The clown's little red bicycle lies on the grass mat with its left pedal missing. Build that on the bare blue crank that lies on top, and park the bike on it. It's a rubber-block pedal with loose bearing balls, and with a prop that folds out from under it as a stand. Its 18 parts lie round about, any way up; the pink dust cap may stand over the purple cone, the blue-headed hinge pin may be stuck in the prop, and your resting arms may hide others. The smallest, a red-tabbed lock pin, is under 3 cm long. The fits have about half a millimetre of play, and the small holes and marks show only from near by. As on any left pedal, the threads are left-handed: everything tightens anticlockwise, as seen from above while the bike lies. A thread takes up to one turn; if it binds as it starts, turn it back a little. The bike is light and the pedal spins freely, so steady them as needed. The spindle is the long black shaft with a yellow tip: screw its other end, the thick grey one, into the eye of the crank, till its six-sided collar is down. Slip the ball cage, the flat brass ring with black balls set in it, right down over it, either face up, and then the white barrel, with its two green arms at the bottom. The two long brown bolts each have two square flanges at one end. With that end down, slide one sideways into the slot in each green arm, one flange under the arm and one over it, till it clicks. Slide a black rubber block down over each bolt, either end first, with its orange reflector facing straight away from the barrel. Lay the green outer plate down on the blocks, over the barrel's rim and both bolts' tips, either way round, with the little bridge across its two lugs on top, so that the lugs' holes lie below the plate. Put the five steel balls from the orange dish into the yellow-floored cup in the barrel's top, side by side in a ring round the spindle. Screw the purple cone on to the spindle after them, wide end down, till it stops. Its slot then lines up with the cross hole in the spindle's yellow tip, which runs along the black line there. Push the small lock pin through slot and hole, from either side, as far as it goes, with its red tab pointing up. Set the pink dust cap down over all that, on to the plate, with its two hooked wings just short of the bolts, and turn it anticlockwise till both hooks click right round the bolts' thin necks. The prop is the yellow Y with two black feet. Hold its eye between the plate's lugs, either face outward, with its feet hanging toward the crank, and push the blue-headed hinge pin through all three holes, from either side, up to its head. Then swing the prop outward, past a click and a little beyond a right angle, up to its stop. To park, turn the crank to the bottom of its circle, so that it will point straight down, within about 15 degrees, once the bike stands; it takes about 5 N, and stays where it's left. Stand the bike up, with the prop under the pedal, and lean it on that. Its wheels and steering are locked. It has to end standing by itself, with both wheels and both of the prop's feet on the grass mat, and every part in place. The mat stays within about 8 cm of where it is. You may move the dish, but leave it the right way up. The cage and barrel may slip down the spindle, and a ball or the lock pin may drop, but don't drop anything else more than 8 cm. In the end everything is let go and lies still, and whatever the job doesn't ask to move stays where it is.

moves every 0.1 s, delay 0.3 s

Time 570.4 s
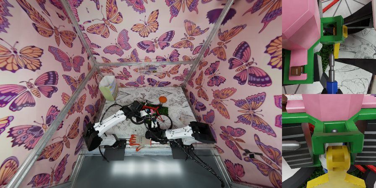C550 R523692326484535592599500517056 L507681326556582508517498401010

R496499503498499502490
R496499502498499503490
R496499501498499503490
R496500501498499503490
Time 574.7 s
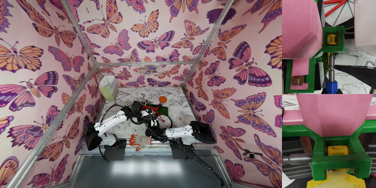C550 R523692328484536592599500517056 L509680326556582512520501402010

hold
hold
hold
hold
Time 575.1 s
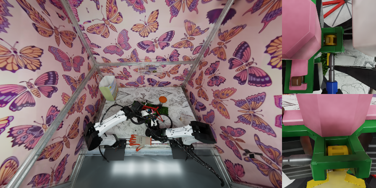C550 R523692328484536592599500517056 L509680326557582511519499402010

L501501500
L502500500
L503500500
L504499499
L504498499
L504497500
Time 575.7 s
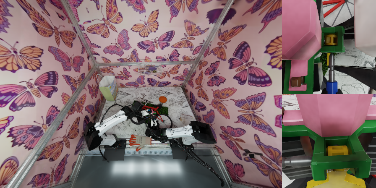C550 R523692328484536592599500517056 L509680326556582510519499402010

L504497501
L504497501
L503497501
L503497501
L503497501
L503498501
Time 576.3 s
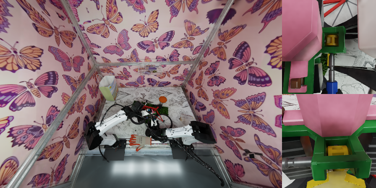C550 R523692328484536592599500517056 L509681326556582510520498402010

L502499501
hold
hold
hold
hold
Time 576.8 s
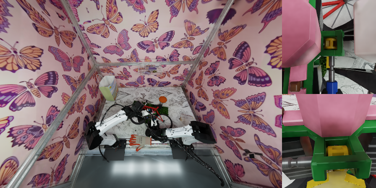C550 R523692328484536592599500517056 L510680326556582510520498402010

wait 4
L501499501
L502499501
L503499501
L504499501
L504499501
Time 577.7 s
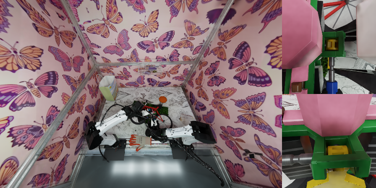C550 R523692328484536592599500517056 L510680326556582511520499402010

L504499501
L504499501500500499491
L503499501
L502499501
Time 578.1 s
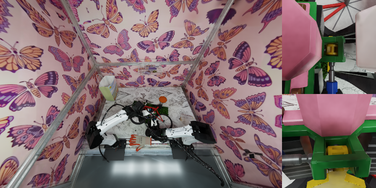C550 R523692328484536592599500517056 L512680326556582511520499402010

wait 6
L502499500
L503499501
L505499501
L507499501
L508499502
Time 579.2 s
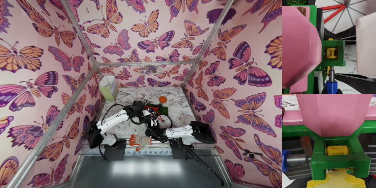C550 R523692328484536592599500517056 L512680327556582511520499402010

L508499502
L508499502
L508499502
L506499502
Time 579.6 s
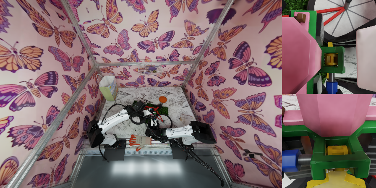C550 R523692328484536592599500517056 L514680327557582510520498402010

L505499502
L504499502
L504499502
L504499502
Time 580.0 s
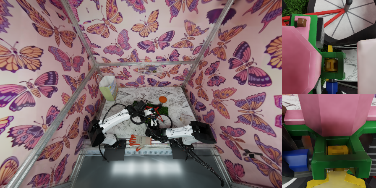C550 R523692328484536592599500517056 L515680327556582510520498402010

L504499502
L504499502
L504499502
L503499502
L503499502
L503499502
L503499502
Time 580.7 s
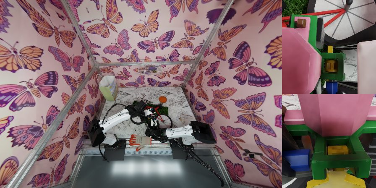C550 R523692328484536592599500517056 L516680327556582510520498402010

L503499501
L502499501
L502499501
L502499501
L502499501
L502499501
L502499501
hold
L502499501
L501499501
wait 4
L502499501500501498491
L503498502
L504497503499502498491
L504496504499502497491
L505496504498502497491
L505496502498502497491
L505496501499502498491
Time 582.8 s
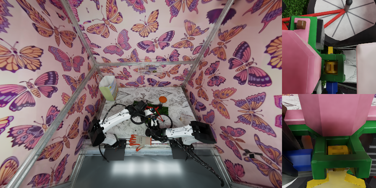C550 R523692328485536592599500516056 L516680327556582510520499402010

R498501499 L504496501
R498501499 L503496501
R498501499 L503496502
R498501499 L503496502
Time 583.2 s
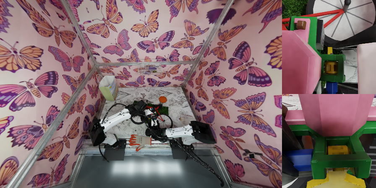C550 R523692328485535592599500516056 L516680328557582509518498402010

R498501499 L503496502
R498501499 L503496502
R498501499 L503496502
L503496501
L503496501
L503496502
R499500499500499500507 L502498500499500499514
L501500498500500500506
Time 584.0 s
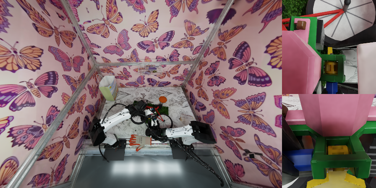C550 R523692328485535592599500516056 L516680328557582509518498402010

L500501498
R502501500 L494503498
R502501500 L494503498499499503500
R502501500 L494503498499499503500
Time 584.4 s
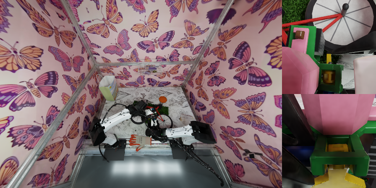C550 R522691328484535592599501517056 L518680328559581509517499401018

R502501500 L494503498499499503500
R502501500 L494503498498499503500
R502501500 L494503498498499502500
R502501500 L494503498498499502500
R502501500 L494503498
L494503497
L495503497
L495503497
L495503497
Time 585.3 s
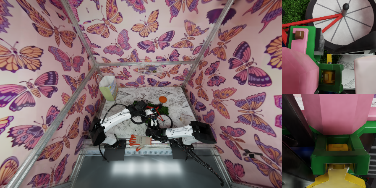C550 R522691328484535592599501517056 L518680328558581509517499401016

R501501500 L496502497
R501501501 L496502496
R502501501 L496502497
R502501501 L497502497
R502501501 L497502497
R502501501 L497502497
L497502497
L497501497
R502501501 L497501497
L497501497
L498502497
L498502498
L499502498
L499501498
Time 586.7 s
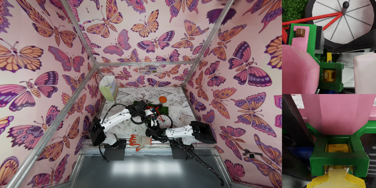C550 R522692328483536592598501518056 L517680327558581509517499401016

L499501498
hold
L493498496498500503500
L488495492496500505500
L483481491495500505500
L480468490495500505500
L480453488496501503500
L481444487497502502500
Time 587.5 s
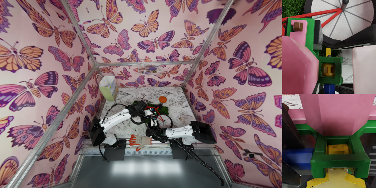C550 R522692328483536592598501518056 L515680327555583508517498402016

L489443497500505501500
L496447506502508501500
L507465520502510502500
L515485531501512504500
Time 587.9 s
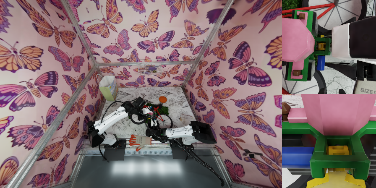C550 R522692328483536592598501518056 L510666323552585504518494402016

L517499532501511505500
L518507534501511504500
L518509535501511502500
L520510541502510501500
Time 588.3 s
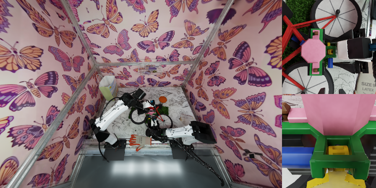C550 R522692328483536592598501518056 L511653329551586503511497401016

L516509532502508500500
L516514530502508499504
L515517530503509499500
L519520539504509498500
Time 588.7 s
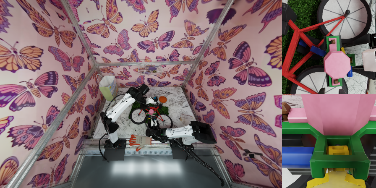C550 R522692328483536592598501518056 L516656340547588498504496400016

L517519535503508498500
L515525532503508499508
L515528530503508498508
L516532533504509498505
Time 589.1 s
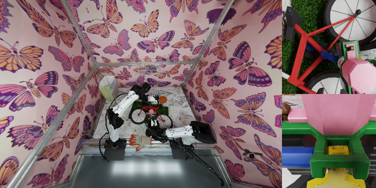C550 R522692328483536592598501518056 L520662348546589496498497400019

L516528532505507497500
L515531531505508497510
L514534528505508497509
L514539528505509497505
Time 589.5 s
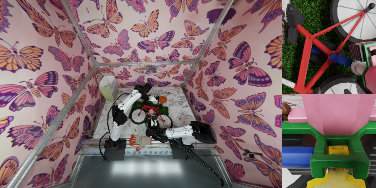C550 R522692328483536592598501518056 L522671355543590492491496400027

L513538525504508498500
L510539521503508498509
L509535518502507498509
L507532516502506498506
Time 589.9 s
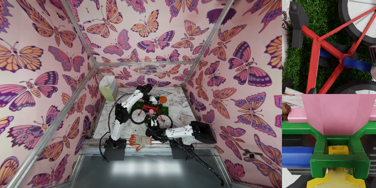C550 R523692328483536592598501518056 L524678360543590492486498401035

L507529516502505498500
L506527514502505498500
L506524513501504498500
L506523512501504498500
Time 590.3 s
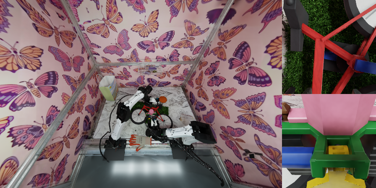C550 R523692328483535592598500518056 L525687363542590490480499402044

L505522511501503499500
L505522510501503499500
L504522510500503499500
L504521510
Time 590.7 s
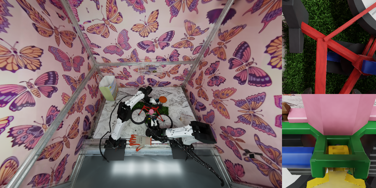C550 R523692328483535592598500518056 L526691365542590490477500403044

L504519509
L504515509
L504512508
L504512508
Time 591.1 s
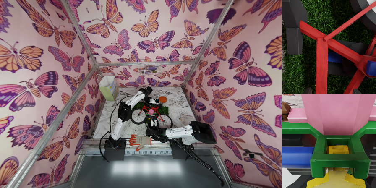C550 R523692328483535592598500518056 L526693365541591489476499403044

L504512508
L503511507
L502506505
L502500503
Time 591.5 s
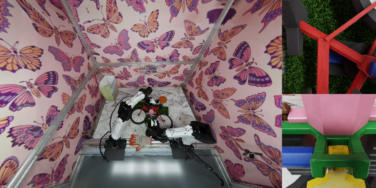C550 R523692328483535592598500518056 L526695366541590489475499403044

L502497501
L502497500
L501497500
L501497500
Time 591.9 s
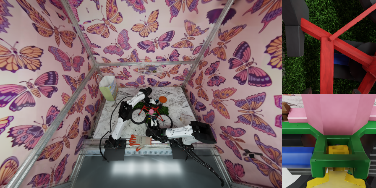C550 R523692328483535592598500518056 L527698367542590488474499403044

L501497500
L500497500
hold
hold
hold
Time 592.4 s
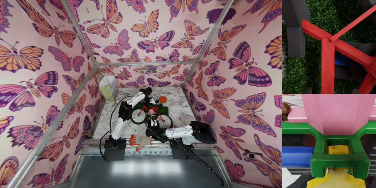C550 R523692328483535592598501518056 L527698367542590489474500403044

L505506501501500500500
L511513503502500499500
L513520501
L512527499501501500500
L510531496
L509529495498500503500
L505522497
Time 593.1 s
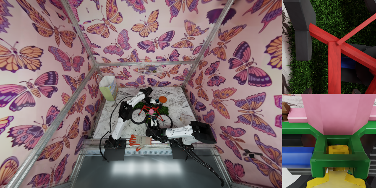C550 R523692328483535592598501518056 L529698369544589491474503403044

L503519498
L502517498
L502519497
L502522496498499503500
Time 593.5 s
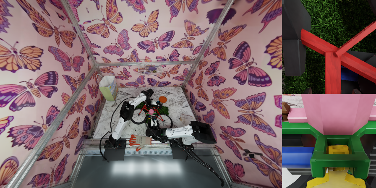C550 R523692328483535592598501518056 L532704368544589490472502404044

L502523495498499503500
L501521496498499503500
L500518496498499503500
L499515497498499503500
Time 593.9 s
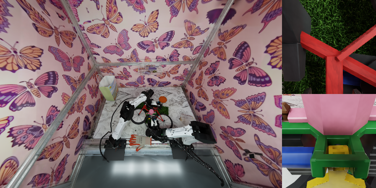C550 R523692328483535592598501518056 L533706368544589490473503404044

L499513497498499503500
L499512497498499503500
L499512497499499503500
L499510498
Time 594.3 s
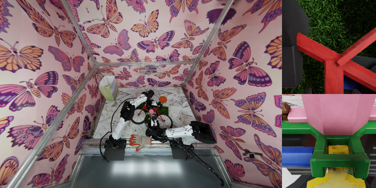C550 R523692328483535592598501518056 L533707367544589490472502404044

L498507498
L498504500
L498503501
L498501501
